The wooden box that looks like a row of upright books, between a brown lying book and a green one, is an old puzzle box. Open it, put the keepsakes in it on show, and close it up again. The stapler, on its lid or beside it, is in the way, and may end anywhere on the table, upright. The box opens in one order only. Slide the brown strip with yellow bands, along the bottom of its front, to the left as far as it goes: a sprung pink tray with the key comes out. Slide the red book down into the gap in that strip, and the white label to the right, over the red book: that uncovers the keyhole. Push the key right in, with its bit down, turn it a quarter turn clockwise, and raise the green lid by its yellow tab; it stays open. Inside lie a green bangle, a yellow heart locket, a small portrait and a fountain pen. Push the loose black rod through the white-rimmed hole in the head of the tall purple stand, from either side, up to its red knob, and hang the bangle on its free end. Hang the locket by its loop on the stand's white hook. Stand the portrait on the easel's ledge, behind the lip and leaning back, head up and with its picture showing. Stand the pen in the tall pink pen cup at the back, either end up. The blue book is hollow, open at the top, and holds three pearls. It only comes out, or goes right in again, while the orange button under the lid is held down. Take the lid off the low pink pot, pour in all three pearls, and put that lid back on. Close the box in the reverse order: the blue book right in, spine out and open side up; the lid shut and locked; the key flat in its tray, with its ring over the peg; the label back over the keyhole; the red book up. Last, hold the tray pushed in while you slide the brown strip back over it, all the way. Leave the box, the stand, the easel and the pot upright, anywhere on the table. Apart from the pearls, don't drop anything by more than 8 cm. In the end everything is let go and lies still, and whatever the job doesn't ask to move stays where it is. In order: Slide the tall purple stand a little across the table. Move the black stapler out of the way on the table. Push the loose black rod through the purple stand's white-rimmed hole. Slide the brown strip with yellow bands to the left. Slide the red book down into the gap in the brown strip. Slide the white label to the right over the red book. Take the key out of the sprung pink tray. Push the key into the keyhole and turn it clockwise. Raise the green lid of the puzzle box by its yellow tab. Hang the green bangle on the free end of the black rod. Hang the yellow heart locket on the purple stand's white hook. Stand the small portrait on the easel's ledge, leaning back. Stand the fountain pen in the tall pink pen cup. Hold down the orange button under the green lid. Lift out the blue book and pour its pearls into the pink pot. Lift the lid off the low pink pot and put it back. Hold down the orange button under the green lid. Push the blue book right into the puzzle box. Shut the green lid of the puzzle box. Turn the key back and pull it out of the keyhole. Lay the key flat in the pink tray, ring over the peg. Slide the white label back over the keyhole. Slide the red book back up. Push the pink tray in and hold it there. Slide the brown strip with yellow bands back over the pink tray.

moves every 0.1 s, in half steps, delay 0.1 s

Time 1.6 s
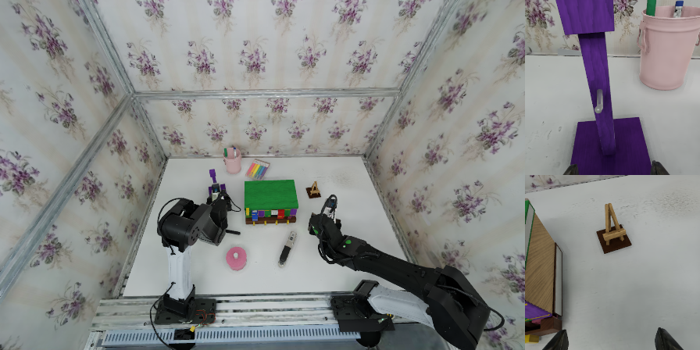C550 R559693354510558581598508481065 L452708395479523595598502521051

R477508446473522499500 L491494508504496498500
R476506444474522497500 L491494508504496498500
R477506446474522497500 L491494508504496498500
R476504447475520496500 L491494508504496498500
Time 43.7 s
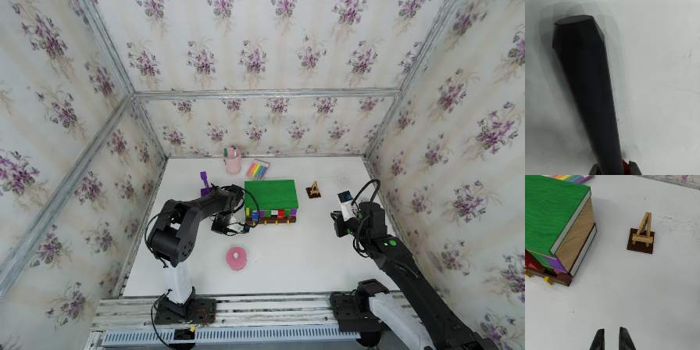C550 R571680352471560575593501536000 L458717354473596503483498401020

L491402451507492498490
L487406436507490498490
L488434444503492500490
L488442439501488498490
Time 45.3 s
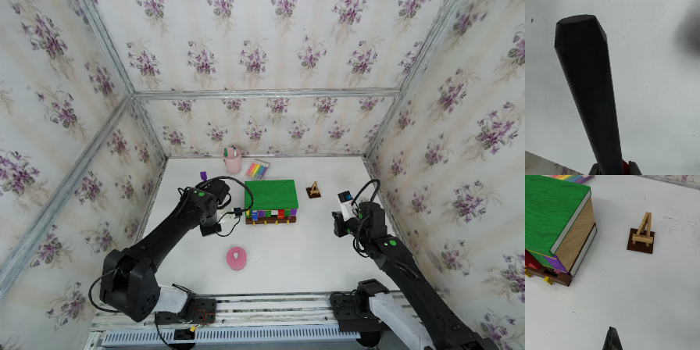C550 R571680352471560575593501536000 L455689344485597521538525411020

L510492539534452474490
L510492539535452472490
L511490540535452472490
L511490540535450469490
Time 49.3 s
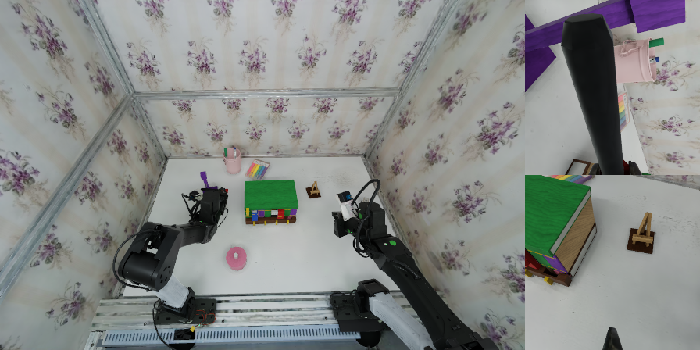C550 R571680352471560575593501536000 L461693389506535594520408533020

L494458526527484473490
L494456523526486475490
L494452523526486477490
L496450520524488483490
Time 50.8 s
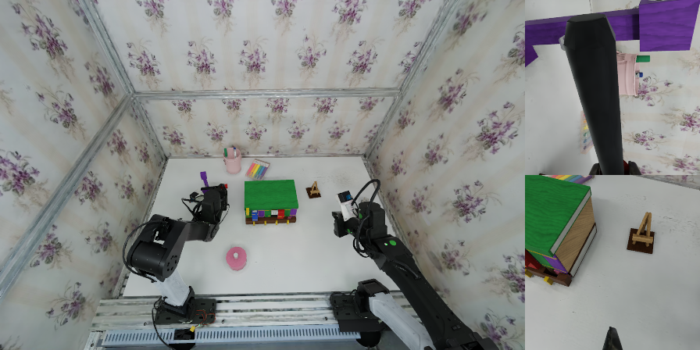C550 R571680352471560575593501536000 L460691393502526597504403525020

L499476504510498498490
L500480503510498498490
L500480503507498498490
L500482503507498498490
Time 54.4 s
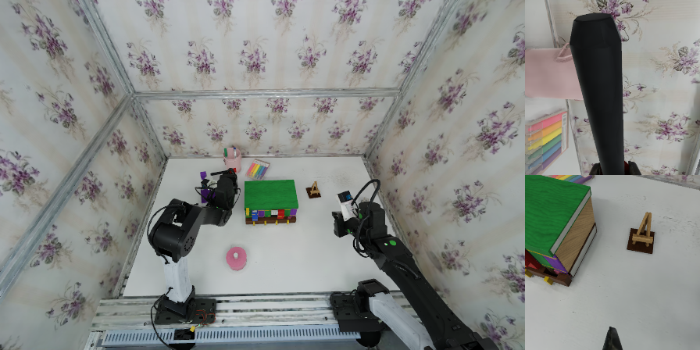C550 R571680352471560575593501536000 L468684409498513599499401513020

L484510497497504503490
L485510493496506502490
L485510490496506502490
L488508490496506502490
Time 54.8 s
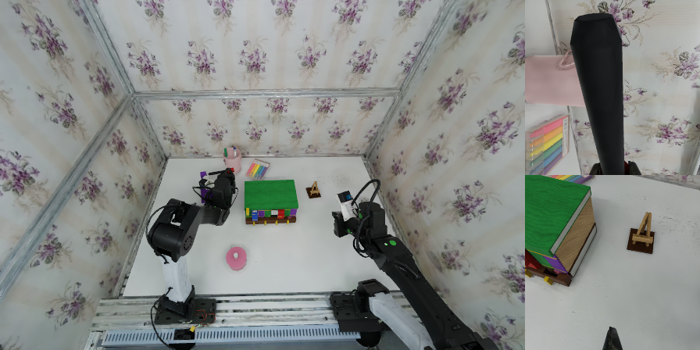C550 R571680352471560575593501536000 L465686410498514599499401514020

L489502491497506503490
L495498491
L496498492
L499496492
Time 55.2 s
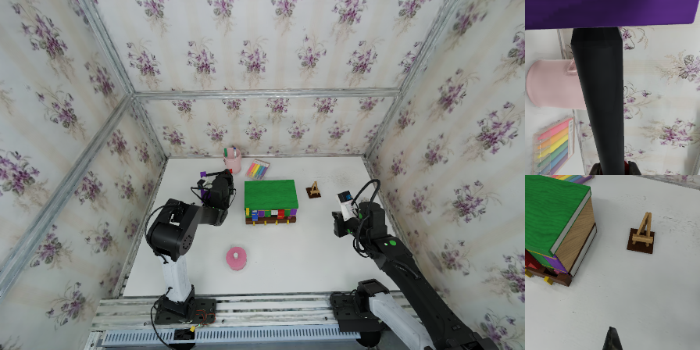C550 R571680352471560575593501536000 L465686409499515599499401515020

L499494492
L499494492
L499494492
L499494492
L499494492
L498492493
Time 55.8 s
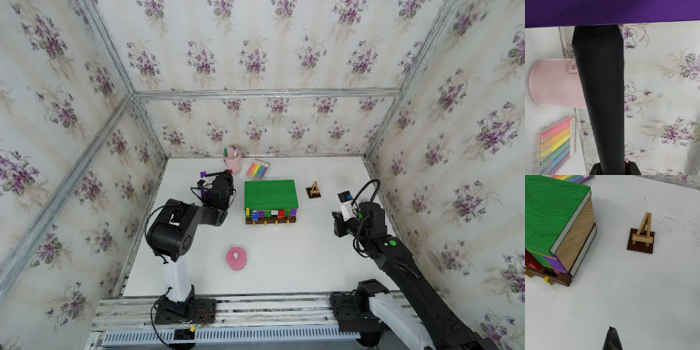C550 R571680352471560575593501536000 L465687409500516599500401516020

L498492496
L498496499
hold
L500504500
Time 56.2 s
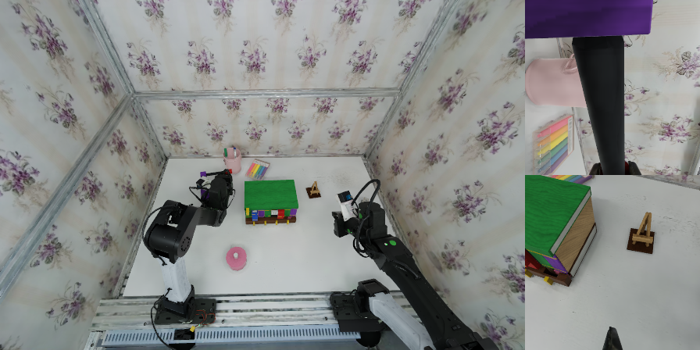C550 R571680352471560575593501536000 L464685409501515599501401515020

L500504500
L500504500
L500504500
L500504500
L500504500
L500504500
L500504500
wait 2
L498502499
L497502500
L493502499
L490500500
L486500499
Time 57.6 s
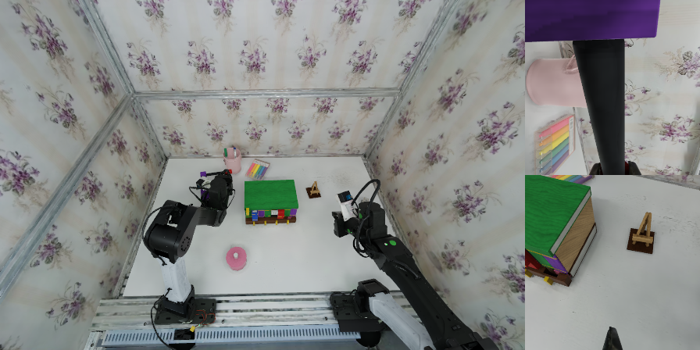C550 R571680352471560575593501536000 L464686409500515599501401515020

L487500497
L491498498
L491496498
L491496498
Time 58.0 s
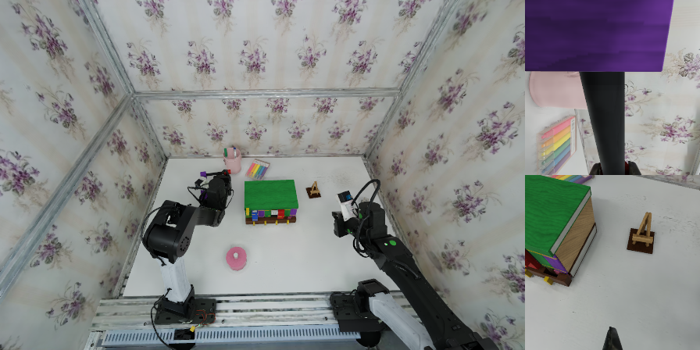C550 R571680352471560575593501536000 L463686408501516599501401516020

L490496500
L492496501
L492496501
L492498501
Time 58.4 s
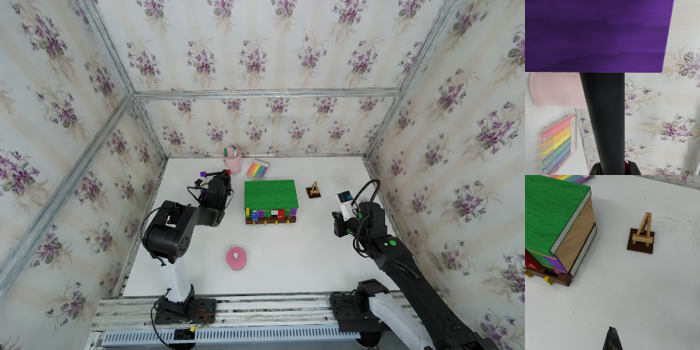C550 R571680352471560575593501536000 L463686408502516599501401516020

L492496501
L492496501
L492496501
L492496501
L492496501
L493498499
L494498501
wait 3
L497498500
L496496499
L484496497498498499490
L474496494
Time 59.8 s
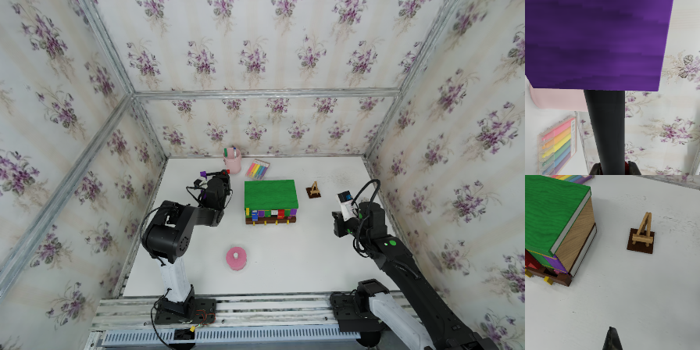C550 R571680352471560575593501536000 L461686408501516599501401516020

L467498494
L468498492
L473498491
L478498492
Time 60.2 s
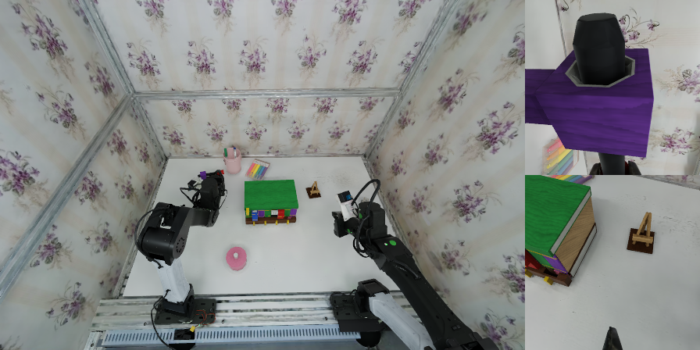C550 R571680352471560575593501536000 L453686407498517599500401517020

L485498493
L489498494500506500490
L491498495
L491498495
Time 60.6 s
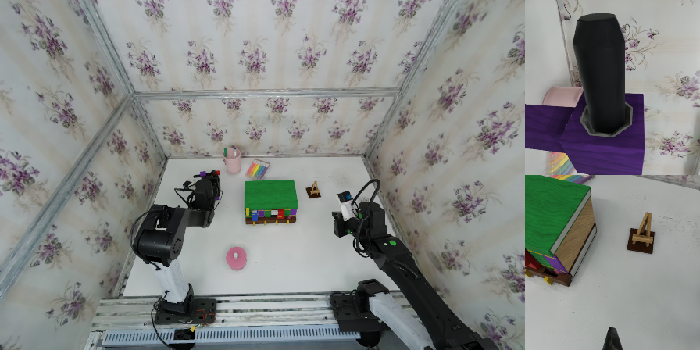C550 R571680352471560575593501536000 L450685406498517599500401517020

L494498495
L495498496
L497498497
hold
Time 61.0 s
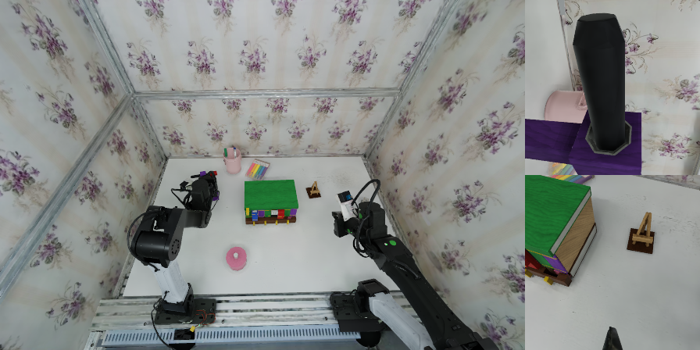C550 R571680352471560575593501536000 L448685406499517598500402517020

L504498498
L504498498
L504498498
L504498498
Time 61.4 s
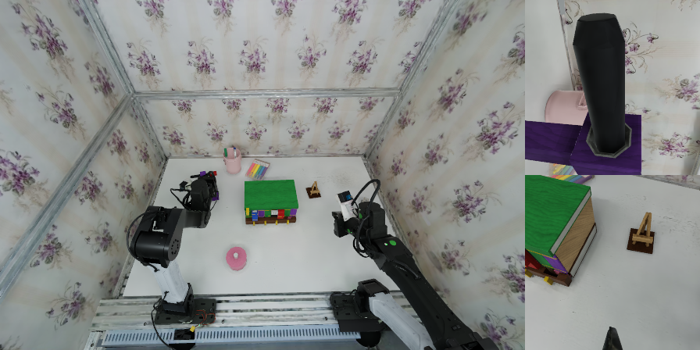C550 R571680352471560575593501536000 L447685406499517598500402517020

L506498499
L506498499
L506498499
L506498499
L506498499
L506498499
L506498499
L504498501
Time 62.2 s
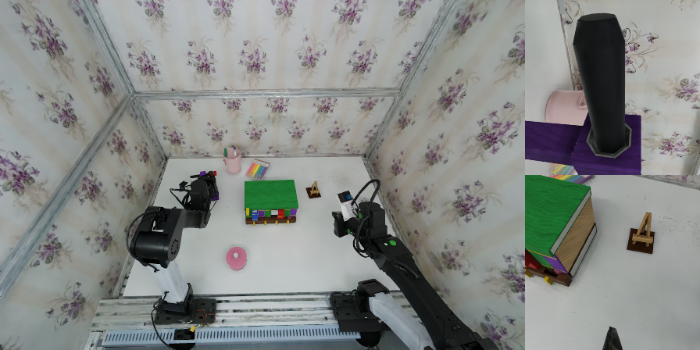C550 R571680352471560575593501536000 L448685406500517598500402517020

L504498501
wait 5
L503498500501500498514
L503498500501500498512
L500500500500500500510
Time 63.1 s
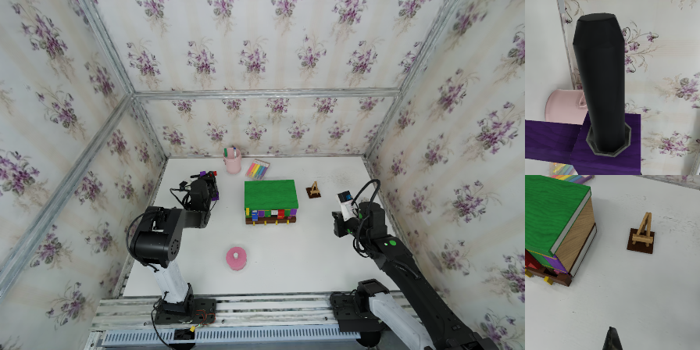C550 R571680352471560575593501536000 L448685406500517598500402517030

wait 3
L504500501
L507500501501502498500
L513500503
L516498505501504498500
L518500507
L522500508
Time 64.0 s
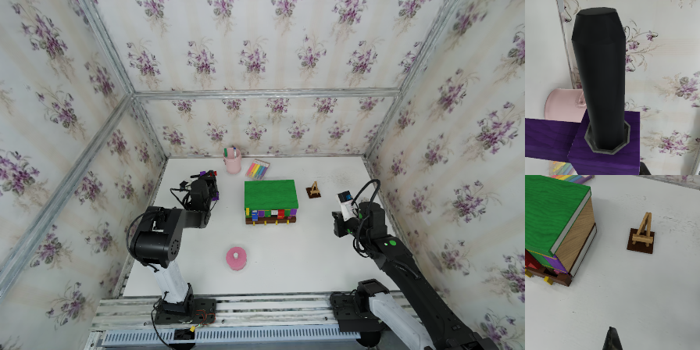C550 R571680352471560575593501536000 L449685406501517599500401517030

L524500509501504498500
L522500510
L517500511501504498500
L516500513
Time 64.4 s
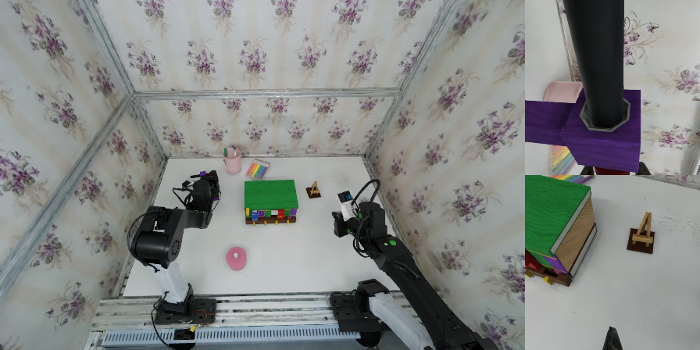C550 R571680352471560575593501536000 L451685405503517598500401517030

L511502512
L511502512
L510504510
L508504512
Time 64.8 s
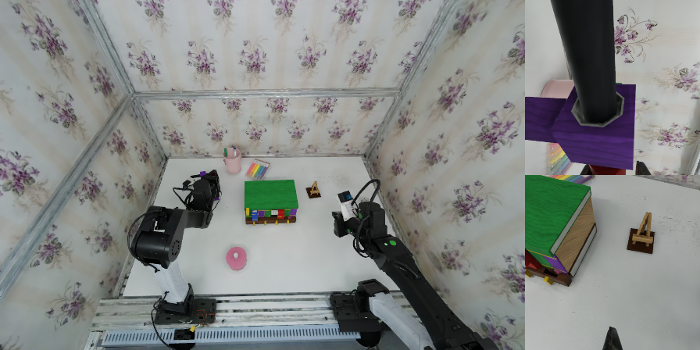C550 R571680352471560575593501536000 L452684406504516599500401516030

L507504511
L507504511
L508506509
L508506509
L507506511
L507506511
L507506511
L508506509
L508506509
L507508508
L507510508
L505510507
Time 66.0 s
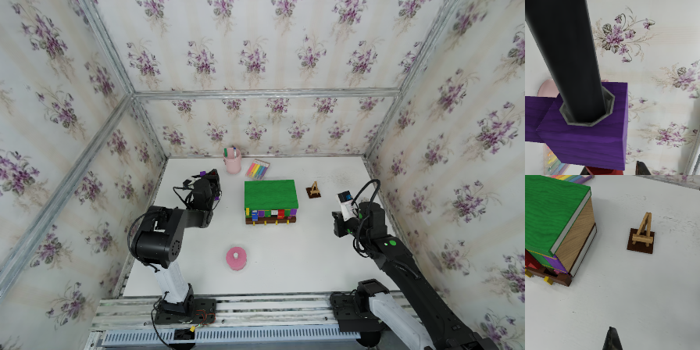C550 R571680352471560575593501536000 L452684406504516599500401516030

L505510507
L505510507
L505510507
L505510507
L505510507
L502506504
hold
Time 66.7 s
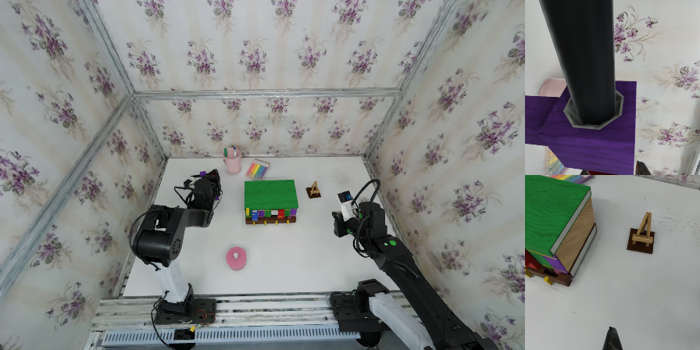C550 R571680352471560575593501536000 L453685407504517599500401517030

hold
hold
L500500503498500499469
L500500500498500499469
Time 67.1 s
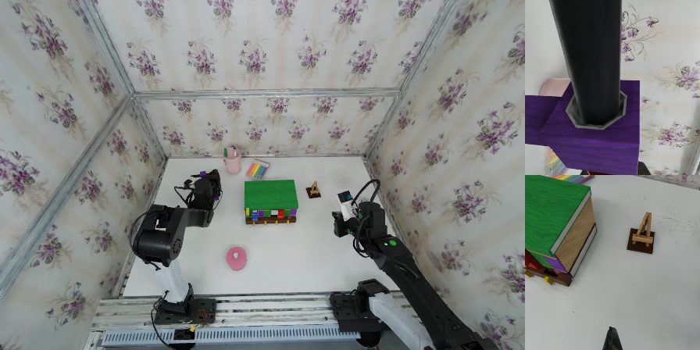C550 R571680352471560575593501536000 L453685407504516599500401516021

L500502500498500499480
L500504500498500499480
L500504500500500500480
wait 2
L498502499
L496502499
L490502497497498500490
L485502496497496500490
L481504495
L478502492497494500490
L478502492
L473504491497494500490
L469504490497492500490
L468504489497492500490
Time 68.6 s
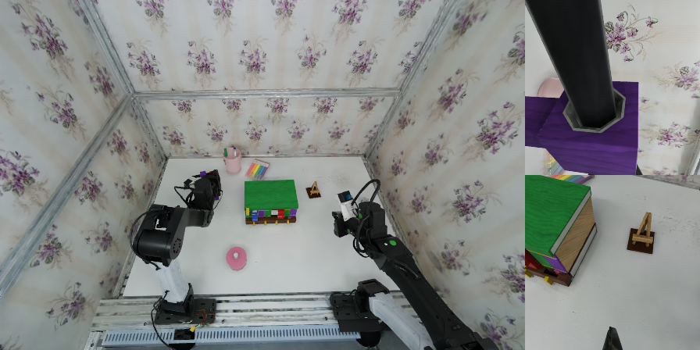C550 R571680352471560575593501536000 L452685407504516599500401516021

L468504489497492500490
L473504489497494500490
L476504488497494500490
L478504490497494500490
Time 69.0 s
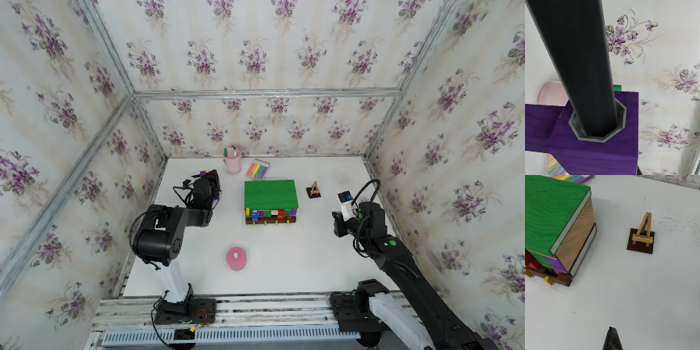C550 R571680352471560575593501536000 L451685407504516599500401516021

L478504490497494500490
L478504490497494500490
L478504490497494500490
L478504490497494500490
L480502489
L486502492
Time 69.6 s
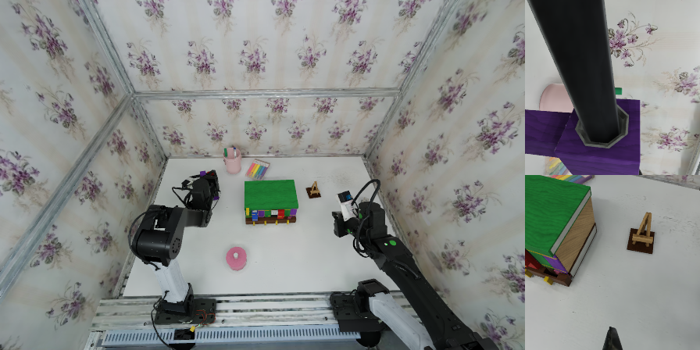C550 R571680352471560575593501536000 L449685406502516599499401516021

L497502495
L499502494
L501502496
L501502496
L500502497
L500502497
L501502496
L500502497
L500502497
L500502497
L501502496
L501502496
L500502497
hold
L500502497
L500502497
L500502497
L500500497
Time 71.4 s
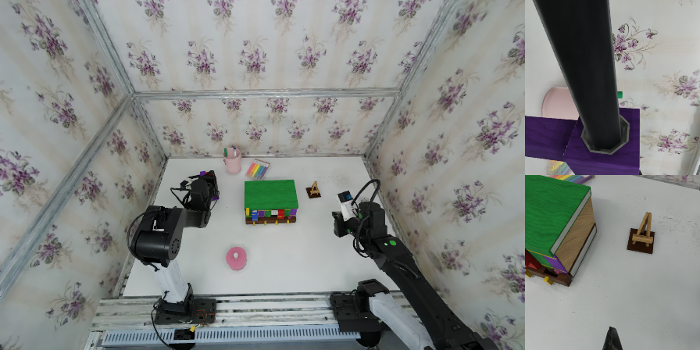C550 R571680352471560575593501536000 L448685406501517599499401517021

hold
hold
hold
hold
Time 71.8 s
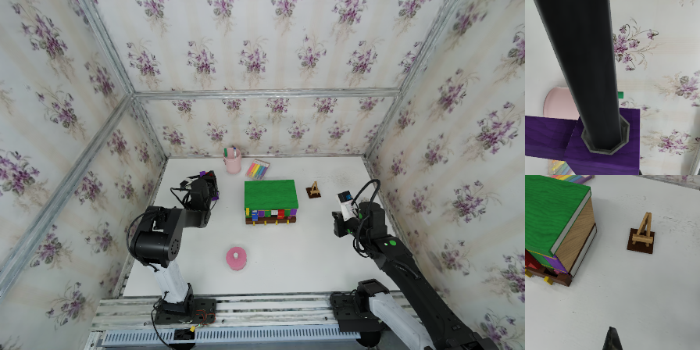C550 R571680352471560575593501536000 L448685406501517598499402517021

L501500498500500500520
L501500498500500500520
L501500498500500500517
L504496501
L503494503
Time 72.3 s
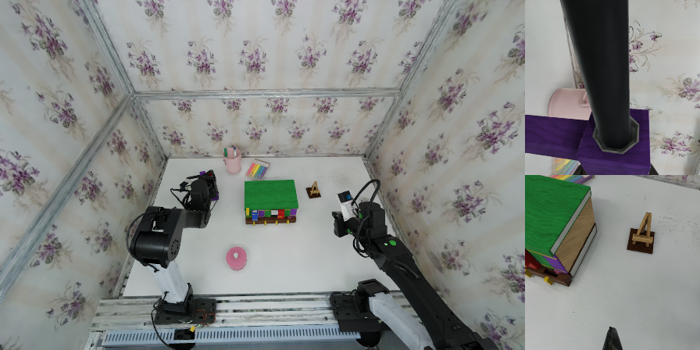C550 R571680352471560575593501536000 L448686405500519598500402519039

L503492503
L504492501
L506492502
L506492502
L505494504
L503494503
L506494502
L506494502
L506494502
L505494504
L506494502
L503494503
L503494503
L503494503
L506494502
L506494502
L506494502
L503494503
L503494503
L503494503
L503494503
L503494503
L503494503
L503494503
L503494503
L503494503
R488510498503504500500 L508496493
R477518497503506500500 L510494485
R465532495504510501500 L518496458502502501500
R466540498504518501500 L526496436502502504500
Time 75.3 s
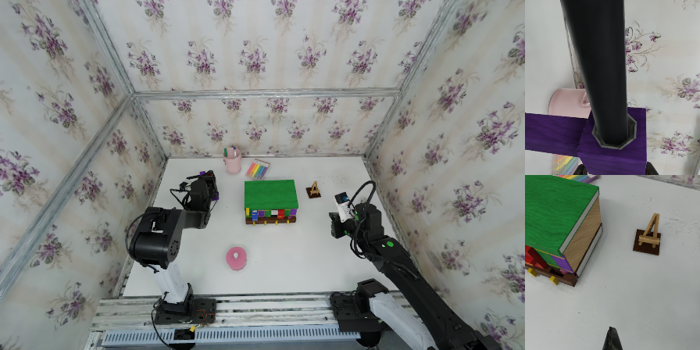C550 R566682351469559574592500538000 L448686403500519598500402519039

R468540502506524502500 L529492429502510517500
R469536506509526502500 L524488432503516531500
R471534510510530503500 L512488443502520542500
R470538509510532503500 L515496450499524548500
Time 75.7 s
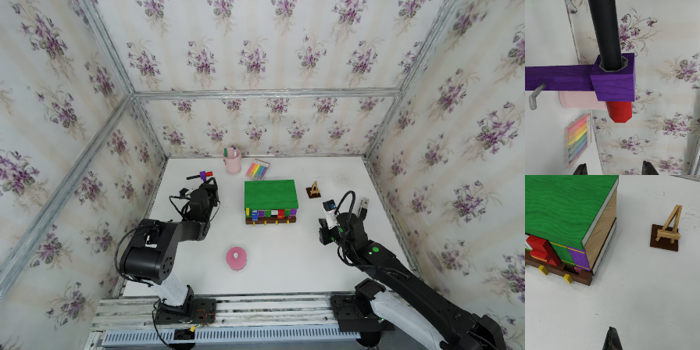C550 R556690348473559576594499534000 L452683391505517598513402517039

R470536509512532504500 L518504455496528553500
R470532509513532506500 L519514454492530555500
R470528509515532507500 L518520453489530555500
R467526509517532508500 L516522451489530555500
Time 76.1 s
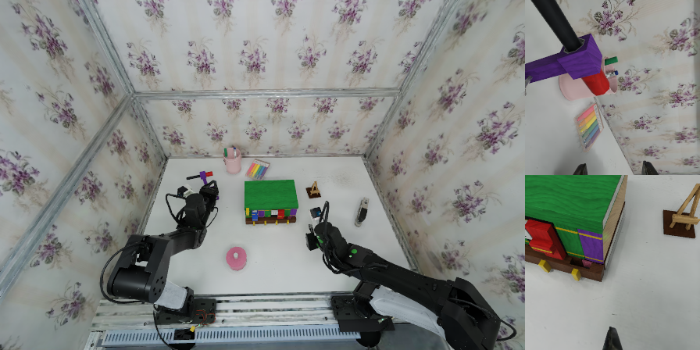C550 R548699347480558579596497527000 L455679384514519597537408512039

R468528508517532508500 L513526452488530557500
R469530506517532508500 L511530452488530557500
R468526508517532508500 L512532450486530558500
R464520512518530509500 L512534450486530558500
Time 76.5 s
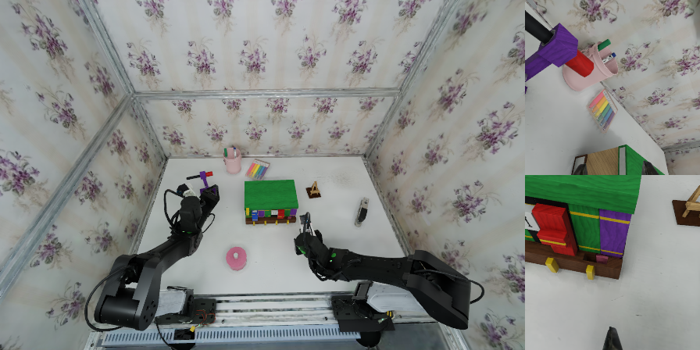C550 R541708346488557582598494518000 L456678377522524595561421506039

R461512517518528512500 L511536448485530557500
R459512516518526512500 L510538449485530557500
R466514532515522510500 L509540448485528557500
R474520545515520507500 L509538448485528557500
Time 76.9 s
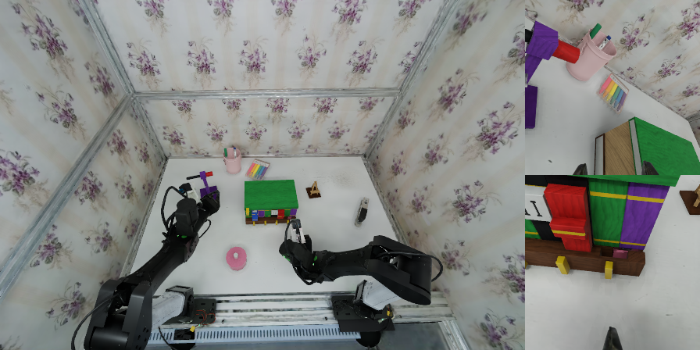C550 R534713347492553584599496511000 L458677371526530592577436499039

R483518556512516504500 L509536448485530557500
R489514558510512503500 L511530448485530557500
R492506548510508503500 L513524449486530556500
R492502535509504502500 L513516452489530555500
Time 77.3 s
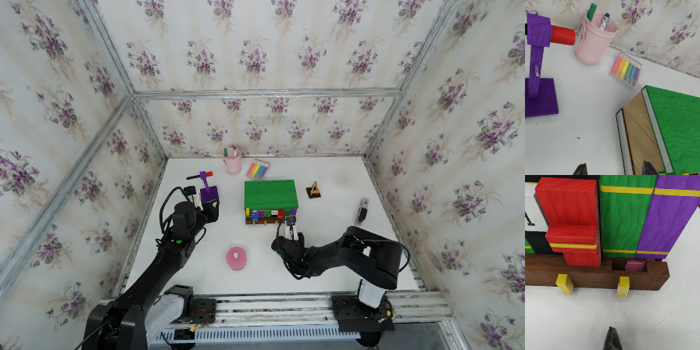C550 R531717355496550586600498505000 L458679363528541587590458491039

R495500519 L514512454490530554500
R498500512 L508514458490528551500
R499500507 L505514465490522544500
R501502506 L503514471491518537500
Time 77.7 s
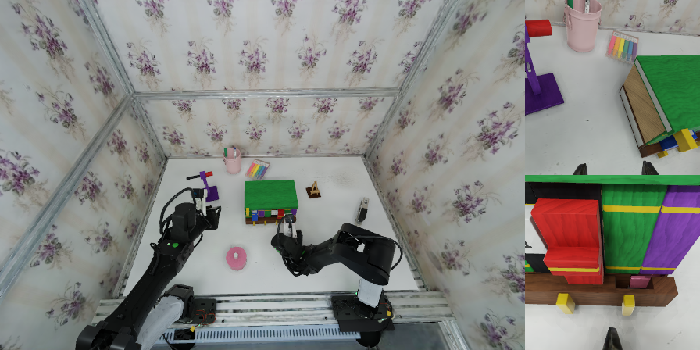C550 R530717357496548587600500505000 L460679357530549582595478478039

R502504504 L502510476492514532500
R505506504 L499506479495512529500
R505506504 L499502482496512527500
R505504504 L499500486495508522500
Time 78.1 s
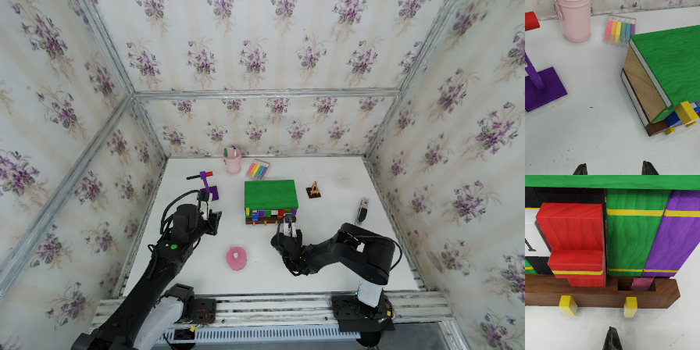C550 R530717357496548587600499505000 L461680353529555579595489472039

R503502503 L499500489496508520500
R503502503 L500500487496508520500
R504502501 L499500492497506516500
R504504501 L500498497498504512500
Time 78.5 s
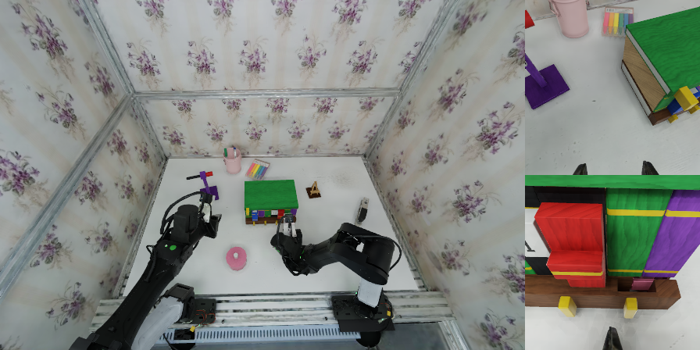C550 R530717357496548588600499505000 L461681351528558577595497468039

R504504501 L497496500499502507500
R504504501 L499496502
R504502501 L500496503
R504502501 L500494503
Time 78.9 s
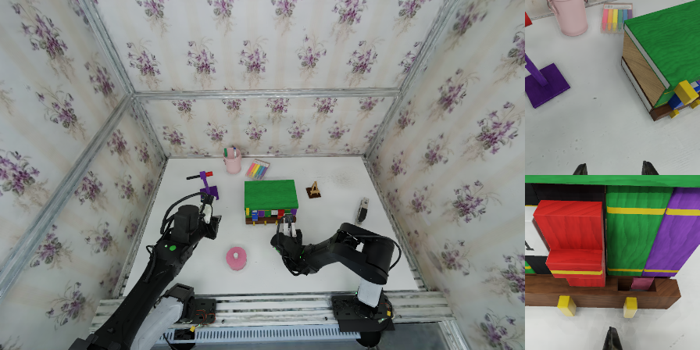C550 R530717357496548587600499505000 L461681350527558576595498468039

R504502501 L500494503
R504502501 L500494503
R504502501 L500494503
R504502501 L500494503
R504502501 L500496503
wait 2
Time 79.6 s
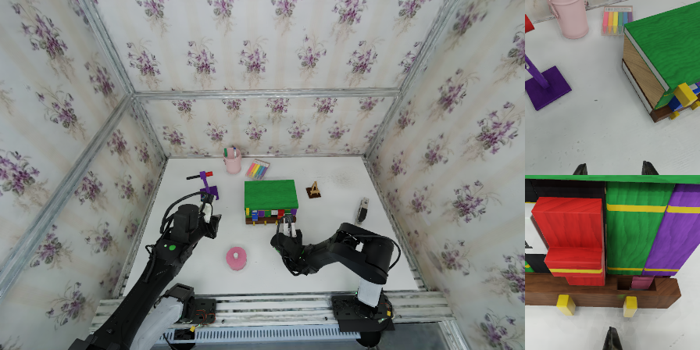C550 R530717357496548587600499505000 L461680351527558577595499467039

L500506500
L500504500
hold
hold
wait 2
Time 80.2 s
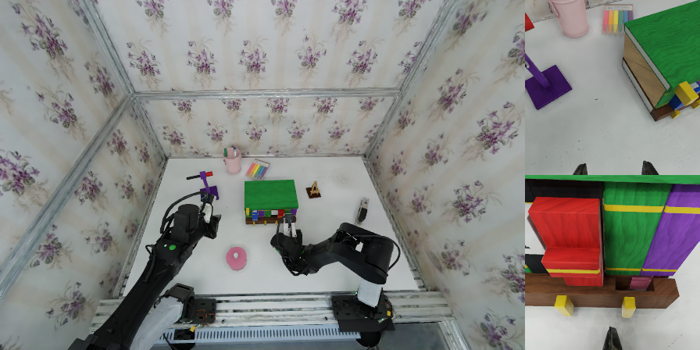C550 R530717357497548588600498505000 L461680351527559577595499467039

hold
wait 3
R497500503
R495500503
R488502511500502500500
